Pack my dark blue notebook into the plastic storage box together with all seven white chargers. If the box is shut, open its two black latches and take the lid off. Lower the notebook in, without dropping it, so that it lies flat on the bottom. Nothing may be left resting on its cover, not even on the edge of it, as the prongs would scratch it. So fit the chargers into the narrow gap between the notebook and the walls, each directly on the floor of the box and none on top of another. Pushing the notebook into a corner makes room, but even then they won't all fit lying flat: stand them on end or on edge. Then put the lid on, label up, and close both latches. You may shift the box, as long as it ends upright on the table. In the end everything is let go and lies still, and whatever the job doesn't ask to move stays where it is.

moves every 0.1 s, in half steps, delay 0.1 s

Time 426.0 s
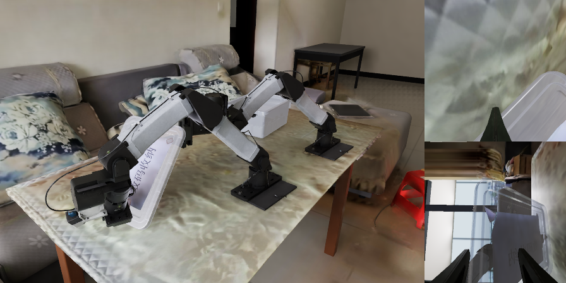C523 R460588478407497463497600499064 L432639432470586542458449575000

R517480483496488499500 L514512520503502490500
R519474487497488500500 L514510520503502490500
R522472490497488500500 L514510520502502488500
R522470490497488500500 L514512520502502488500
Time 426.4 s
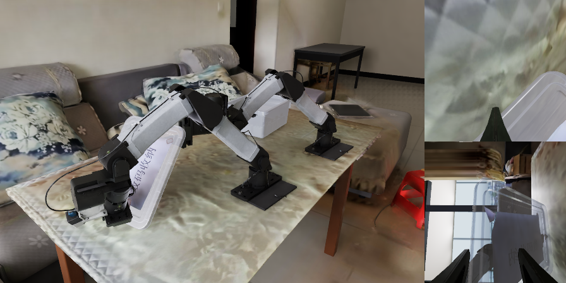C523 R461588478407497463498600499064 L432639432470586542458449575000

R522466490497488500500 L514512520503502490500
R519466490496488502500 L514512520502502488500
R518464489496488502500 L514510520502502488500
R516464487496488502500 L514510520503502490500
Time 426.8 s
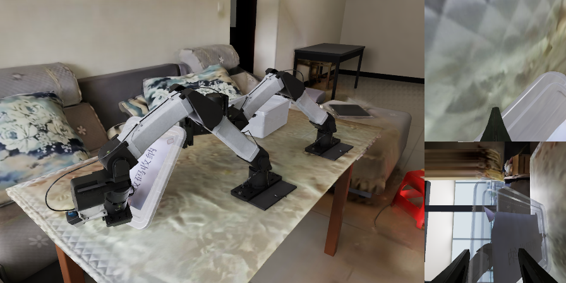C523 R461589479407498463498600499064 L432639432470586542458449575000

R515464486496488502500 L514512520503502490500
R515462486495488503500 L514510520502502488500
R515462486495488503500 L514510520502502488500
R515462486496488502500 L513512519503502490500
R515462486497488503500 L514512520503502490500
R515462486497488503500 L514512520502502488500
R515462486497488503500 L514512520502502488500
R515462486496488505500 L514512520502502488500
R515462486497488503500 L514512520503502490500
R513464488497488503500 L514512520503502490500
R512466489497490503500 L513510519502502491500
